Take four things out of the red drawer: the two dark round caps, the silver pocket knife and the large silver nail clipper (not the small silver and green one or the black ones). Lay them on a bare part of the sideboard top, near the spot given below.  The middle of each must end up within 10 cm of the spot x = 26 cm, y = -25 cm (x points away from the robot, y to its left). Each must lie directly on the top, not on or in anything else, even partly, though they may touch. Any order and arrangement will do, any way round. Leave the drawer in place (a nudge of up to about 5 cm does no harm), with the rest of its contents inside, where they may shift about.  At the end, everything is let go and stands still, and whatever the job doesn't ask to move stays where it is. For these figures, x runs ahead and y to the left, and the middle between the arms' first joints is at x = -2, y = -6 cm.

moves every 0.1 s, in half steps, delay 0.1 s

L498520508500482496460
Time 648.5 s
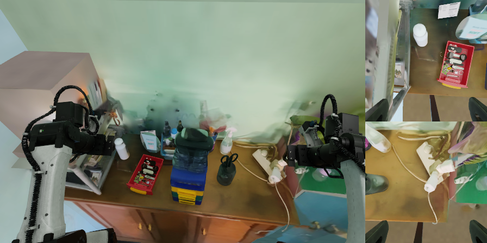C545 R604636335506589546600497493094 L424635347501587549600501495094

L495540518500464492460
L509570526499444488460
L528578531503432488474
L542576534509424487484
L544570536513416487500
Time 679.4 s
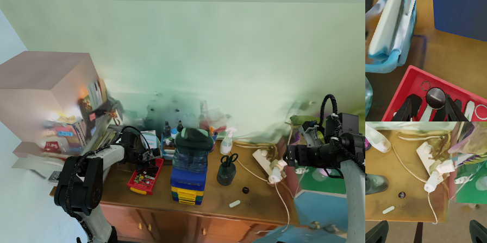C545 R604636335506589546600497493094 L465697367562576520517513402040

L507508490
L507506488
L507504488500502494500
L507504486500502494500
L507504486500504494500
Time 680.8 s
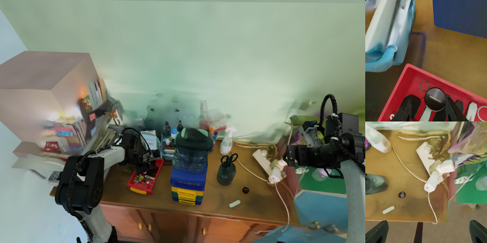C545 R604636335506589546600497493094 L465700367562576520517512402040

L506492498
L506490498
L506490498
L506490498
L506490498
L506490498
L506490498
L506490498
L506492498
L504492498
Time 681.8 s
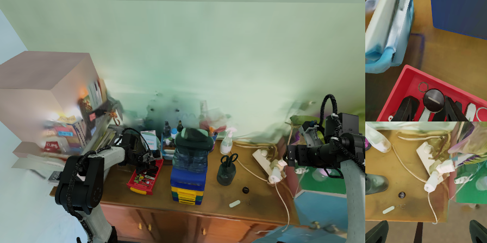C545 R604636335506589546600497493094 L465699366563575520516512402040

L502494500
L502494500
L500494500
L500494500
L500494500
L500494500
L500494500
L500494500
L500494500
L500494500
L500506498498500500500
L500516496494502500500
L500526494492502500500
L500534492488500501500
L500536492488500503500
L500536492488500503500
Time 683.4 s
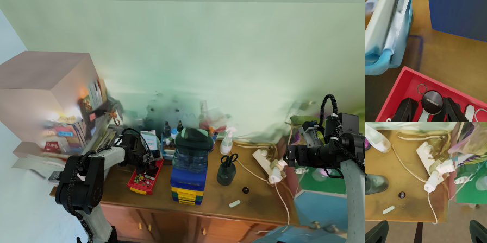C545 R604636335506589546600497493094 L466700366564575519516511402040

L500530494490500501500
L498528494490500501500
L498526494492500500500
L500524494492500502500
L500524494492500502500
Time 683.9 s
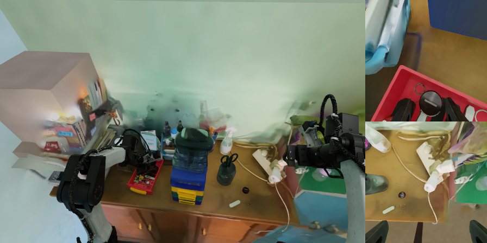C545 R604636335506589546600497493094 L466701366564575518516510402040

L500524496492500502500
L498524496492500502500
L498524496492500502500
L498522496492500502500
L498524496492500502500
L498524496492500502500
L498522496492500502500
L498524496492500502500
L496520500494500502500
L494516506496498502500
L496522504494498500500
L498528502492500502500
L500526498492500500500
L502520494492502500500
L502516496
L502516496
L500516496
L500516496
L500516496
L500516496
L500516496
L500516496
L500516498
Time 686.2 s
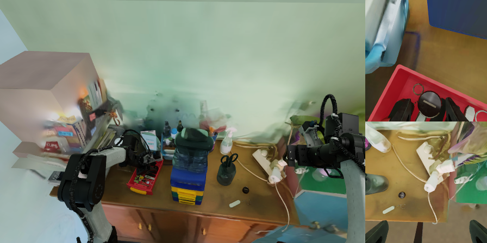C545 R604636335506589546600497493094 L466703365564575516516508402040

L500510500
hold
hold
hold
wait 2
L500500502500500502460
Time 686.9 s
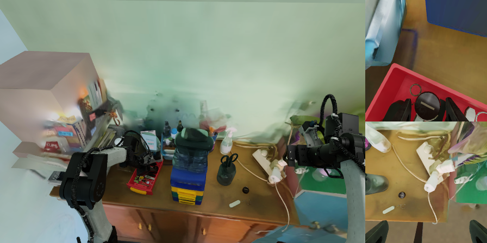C545 R604636335506589546600497493094 L466704365564575515515507401040

L500500502500498502460
L498500500500498500472
L498500500500498502472
L498500500500498502472
L496454496502498500490
L492408494506498500490
L492372466506496500490
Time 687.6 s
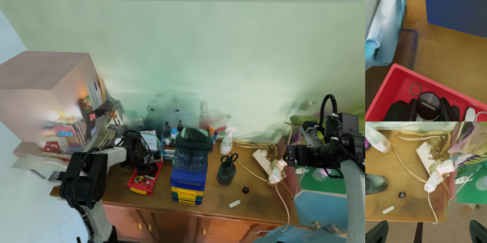C545 R604636335506589546600497493094 L466702364564576514515505401028

L493350440506494500490
L497364402500486498490
L501388376492478498490
L510414357486470497490
L518434349482466497490
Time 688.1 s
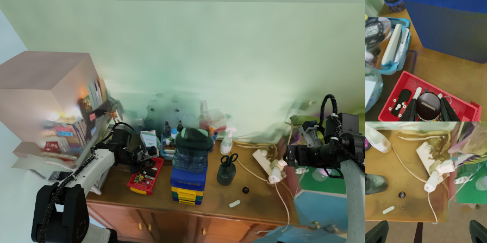C545 R604636335506589546600497493094 L466674350565572525521514403028

L530452356484464499490
L535468366484460499490
L540482394488458497490
L540488422492454494490
L537500450494452494490
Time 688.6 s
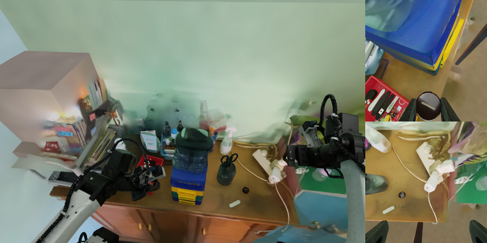C545 R604636335506589546600497493094 L478663320565571527529509405028

L538502468498450494490
L549512483500446496490
L564518493502444496490
L586508499505442490490
L603496506509440481490
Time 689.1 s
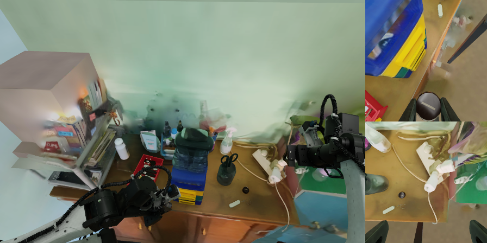C545 R604636335506589546600497493094 L491669305557577528538505408028

L625494515513438475490
L643486522514436467490
L660480537516438461490
L667486543516440461490
L664490561514442461490
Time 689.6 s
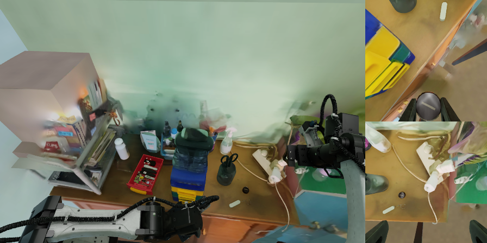C545 R604636335506589546600497493094 L516680302544579542559510420028

L660492571514444461490
L651494584514448465490
L643498590514450469490
L628506601515452477490
L612514608515452483490
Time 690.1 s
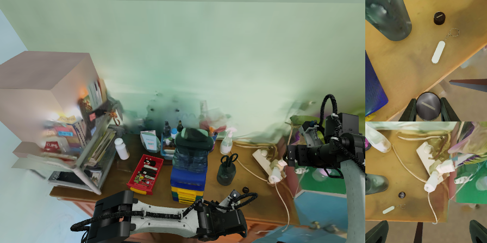C545 R604636335506589546600497493094 L546689312538575554576507436028

L604524608511466487490
L594532605508478494490
L577536596508486492490
L567534584509490487490
L533542550508494494490
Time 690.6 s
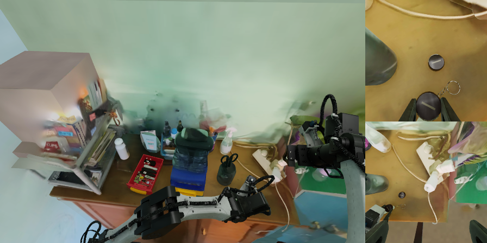C545 R604636335506589546600497493094 L566699330534574558584504446028

L516542527508496496490
L509526516510496493490
L509516516510496491490
L505508514512492491490
L501506512514488493490
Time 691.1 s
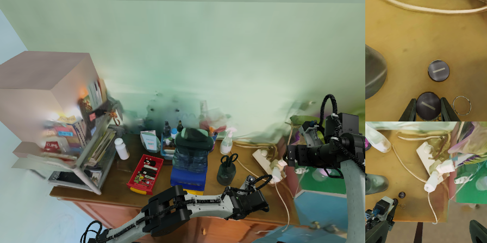C545 R604636335506589546600497493094 L568705331535574558584504446028

L499506512514488493514
L495504516514488493514
L497502516514488493512
L497500516512488495500
L499498516512488493500
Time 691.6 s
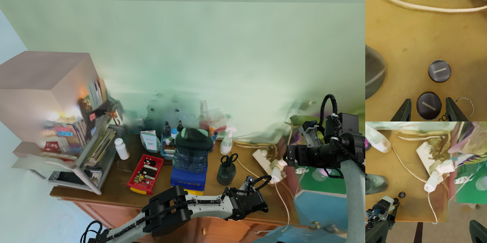C545 R604636335506589546600497493094 L567706332534573559584504446041

L499498516512488493500
L499498516512488493500
L499498516512488493500
L499496516512488493500
L497498512510490495500
L496500508508492498500
L496500506506494498500
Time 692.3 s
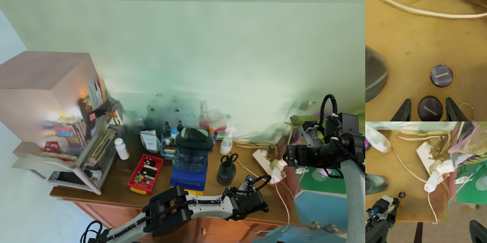C545 R604636335506589546600497493094 L568705333534571562586503449041

L496502504506496500500
L496502504506496500500
L494502504506496500500
L494502504506496500500
L494502504506496500500
L496500502506496500500
L496500504506496500500
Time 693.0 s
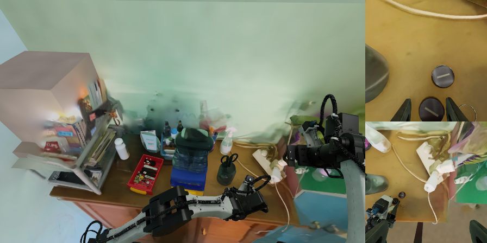C545 R604636335506589546600497493094 L567706333534570562586504449041

L496500502506496500500
hold
hold
hold
hold
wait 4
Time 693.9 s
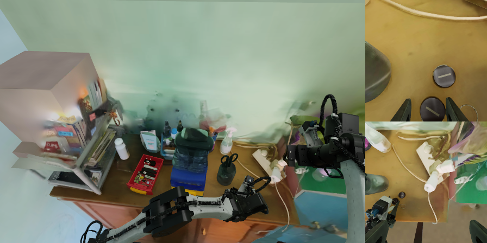C545 R604636335506589546600497493094 L567706333533569565587505451041

hold
hold
hold
L498442494498502498500
L495382486496504494500
L468358464496504498500
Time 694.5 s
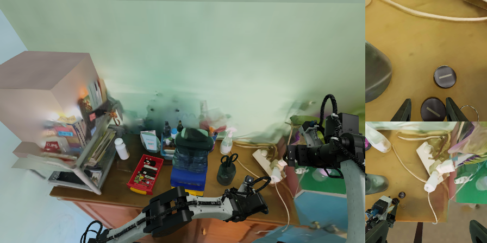C545 R604636335506589546600497493094 L566706333532569565587506451041

L447328443496504496500
L424322422495496488472
L397348413493486488472
L371392421485468487485
L354420430481454483500
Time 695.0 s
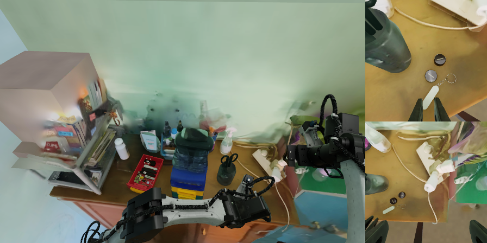C545 R604636335506589546600497493094 L554681319534570563588499453014

L339438443477442479500
L329442449477436475500
L325452457475434473500
L322462462473434473500
L316478474471432474500
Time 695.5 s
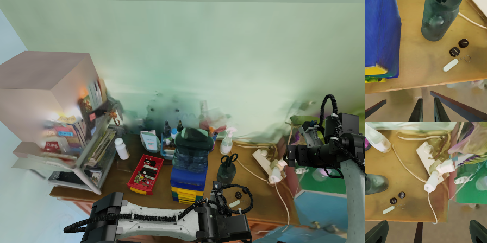C545 R604636335506589546600497493094 L527674307523575562597481487014

L313488482469432476500
L313500494469434476500
L318506504469434476500
L333512523470436472500
L348516538470436468500
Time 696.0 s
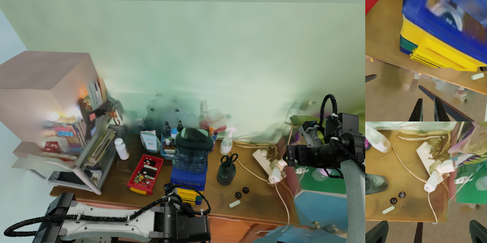C545 R604636335506589546600497493094 L495675307514581557588464530014

L367520551472444471500
L383524556475454473500
L406524567477460475500
L426524572479468475500
L455520591479472475500
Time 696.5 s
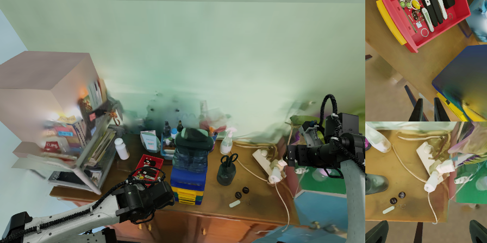C545 R604636335506589546600497493094 L469681323503587550560458569014

L474518606480476473500
L493522625480472469500
L506514640484466461500
L524504651494480464500
L534502654502496472500
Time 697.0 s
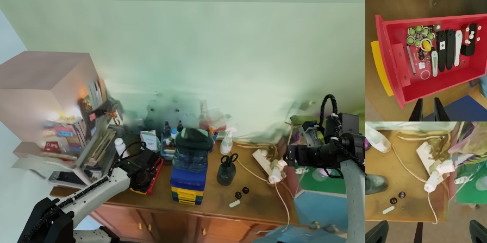C545 R604636335506589546600497493094 L461691348500594535530466589014

L539514626507508482500
L538522602507512486500
L525528553505510490500
L513528521502508492500
L506516508504508492500
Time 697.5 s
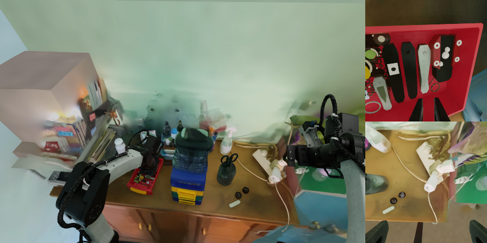C545 R604636335506589546600497493094 L465701364504593536528465589014

L504514500500508494500
L500510500500504498500
L498502502502500500500
hold
L496496498
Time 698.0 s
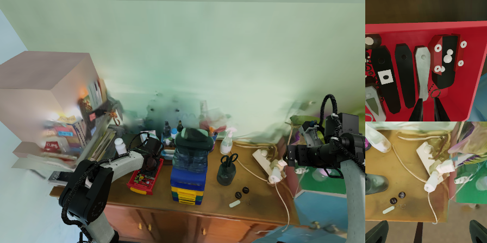C545 R604636335506589546600497493094 L465703365504593537528463589014

L496494498
L496494498
L496494496
L498494496
L498494496
L498494496
L498494496
L496494496
L498494496
L498494496
L500496496
L498502494496500500500
L495510490
L495516490492500502500
L495522488490500503500
L504508506496502500500
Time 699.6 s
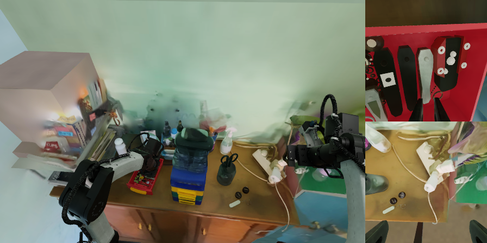C545 R604636335506589546600497493094 L465705364504593536528465589013

L515492523502502498500
L518486527
L518484531
L511486523
L509488518
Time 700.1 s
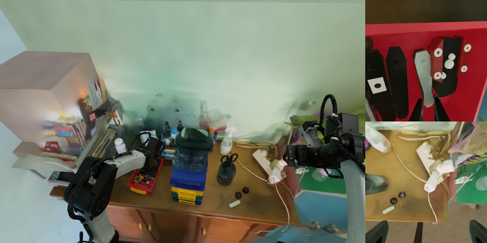C545 R604636335506589546600497493094 L466706366503594535528465589013

L504454508500500500500
L500420500498500500500
L502412502498498500510
L502416500500498500510
L498470494498498502506
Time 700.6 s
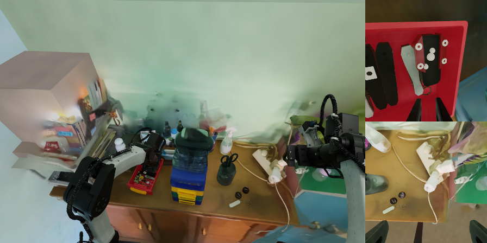C545 R604636335506589546600497493094 L467698369503593536528465589022

L495520488494500504500
L497534486494500502500
L499538486494500502500
L502526496
L506512502
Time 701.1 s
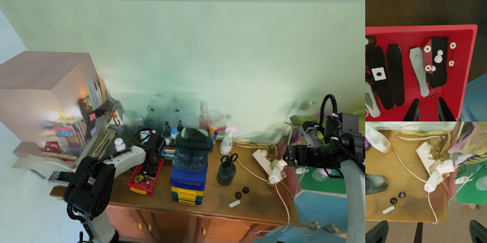C545 R604636335506589546600497493094 L465702366501595533528468591022

L506504504
L504504500
L504504498
L504504496
L504504496
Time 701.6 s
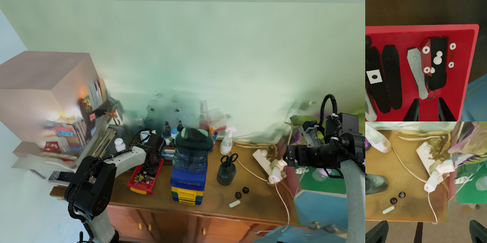C545 R604636335506589546600497493094 L466702367502594534527467590022

L504504496
L504504496
L504504496
L504504496
L502504496
L502504498
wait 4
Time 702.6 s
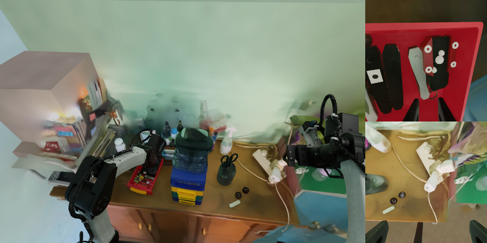C545 R604636335506589546600497493094 L466703367502594533528468591022

hold
L506494508502502500500
L513488517504502498500
L513492517502502498500
L511494517
L507506512498502500500
L504516508496502502500
L504512508
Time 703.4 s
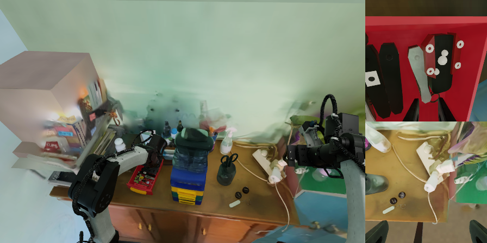C545 R604636335506589546600497493094 L466706366500595530529471591022

L507498512
L504498504
L500502498500500500500
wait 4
L500506498
L500510496496500500500
L500510496496500500495
L500508496496500500495
L500508496496500500495
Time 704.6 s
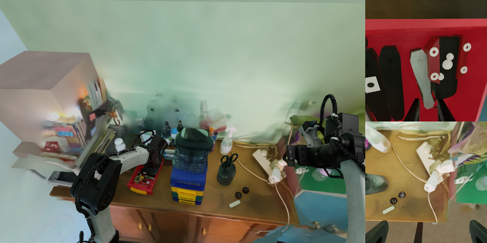C545 R604636335506589546600497493094 L466707367500595530529471591019

L500508496498500500495
L500508496498500500495
L500506496498500500495
L500506496498500500495
L500506496496500500495
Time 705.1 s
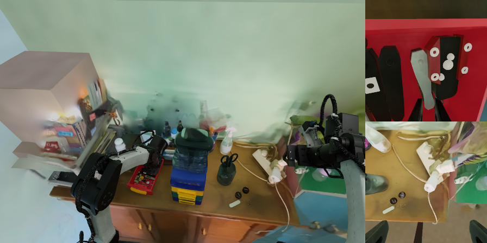C545 R604636335506589546600497493094 L466707367500595530529471591015

L500502496498500500508
L500498498
hold
hold
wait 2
L502484496504500498490
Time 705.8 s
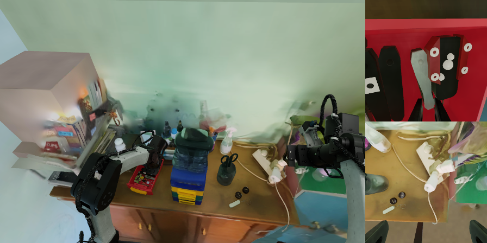C545 R604636335506589546600497493094 L466707367500595530529471591014

L502470494508500496490
L497470486504500498490
L493470478502500498490
L493450490
L494432498506500496490
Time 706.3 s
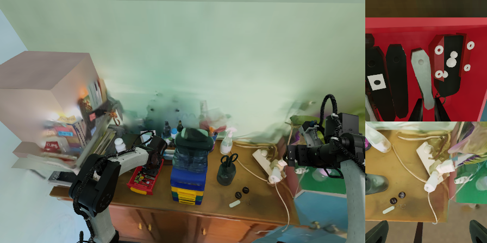C545 R604636335506589546600497493094 L466706365500595530529471591014

L492414500506502496490
L490398503508502496490
L490398499506504496490
L487410489504506496490
L489452487500502500490
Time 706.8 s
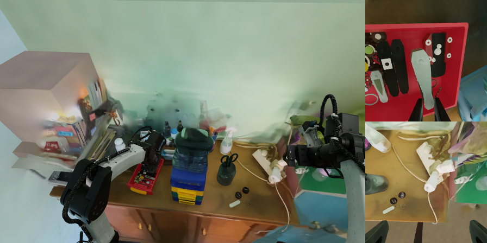C545 R604636335506589546600497493094 L466694364500595532529470591014

L491488486498500500490
L494496494
L494494498
L494494498
L494494496
L494494496
L492494496
L492494498
L492494496
L492494496
L492494496
L492492498
L494492498
L496492498
L498478462498516498490
L500464426496532496490
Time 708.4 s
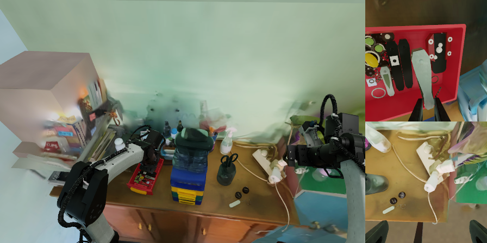C545 R604636335506589546600497493094 L465694362500595530530472591014

L500446390498550498490
L507430371500562500490
L516432357500574504490
L520442347496578508490
L520454345495578512490
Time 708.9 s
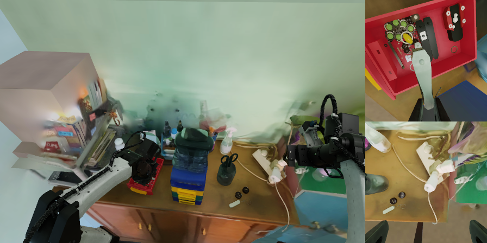C545 R604636335506589546600497493094 L466683339509595530559471575014

L520460347495576516490
L532458354499572514490
L543454363501566512490
L553470373499564516490
L564478382499562518490
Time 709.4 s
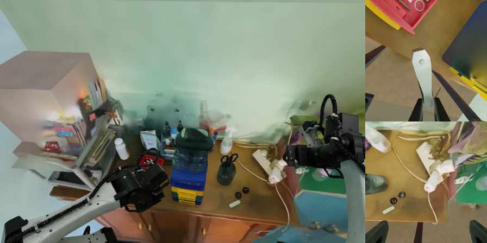C545 R604636335506589546600497493094 L477676310516596522591477534014

L591482397501562512490
L611486406504564506490
L626490415500562500490
L636494418496564496490
L649502440496568496490
